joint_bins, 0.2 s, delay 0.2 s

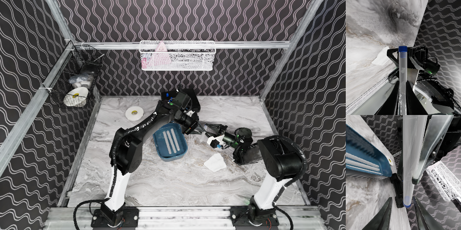R joints 8 105 31 73 -49 -64, 374 -124 150, 54 84 -1, 39 -24 89, 42. L joints -36 122 110 -49 49 -55, 334 -91 189, -18 -80 -57, 19 -60 78, 13. Camera -120 54 886, 62 0 -78, -1 -100 0

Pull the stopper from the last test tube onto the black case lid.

128 128 128 128 128 128 113 128 128 128 128 128 128 0
